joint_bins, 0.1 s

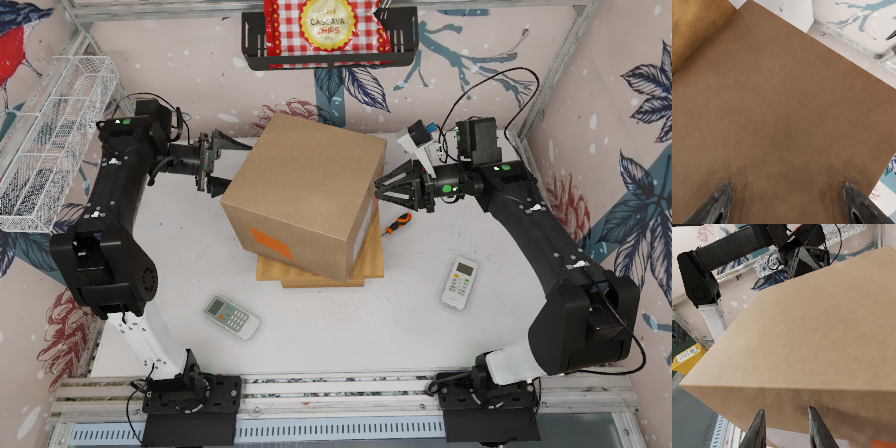R joints 10 86 75 -34 -76 -23, 301 -87 325, -1 99 -17, 93 -5 -37, 29. L joints 4 109 106 -76 67 -43, 390 180 292, 15 -91 -39, 56 -25 79, 75. Camera -118 -15 899, 52 2 -86, -1 -100 -3

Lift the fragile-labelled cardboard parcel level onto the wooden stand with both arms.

124 124 128 127 127 128 193 130 127 129 129 128 127 255
